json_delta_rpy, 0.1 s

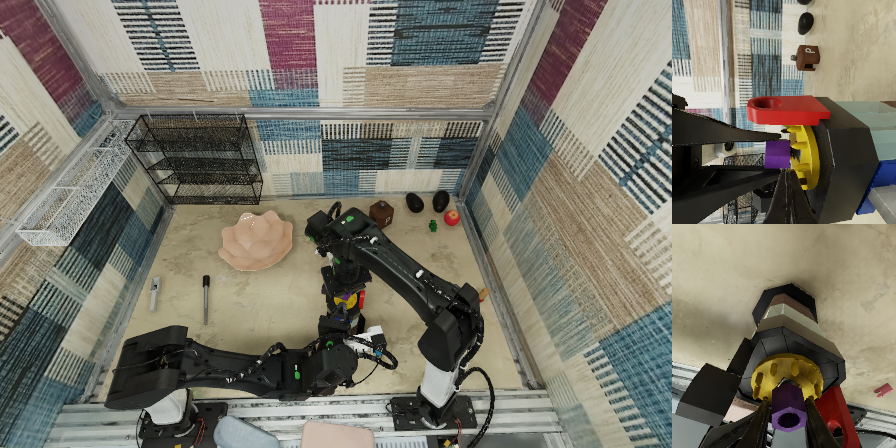R 228 -97 201, -1 0 -100, 29 -96 0, 26. L 196 -86 187, 95 -25 -17, -18 -1 -98, 0. Camera -132 -73 893, 64 -1 -77, -3 -100 -1

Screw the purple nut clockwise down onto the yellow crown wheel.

{"right": {"position": {"x": -0.5, "y": 0.9, "z": -0.5}, "rotation": {"roll": -0.1, "pitch": 0.0, "yaw": -7.9}, "grip": 0.22}}
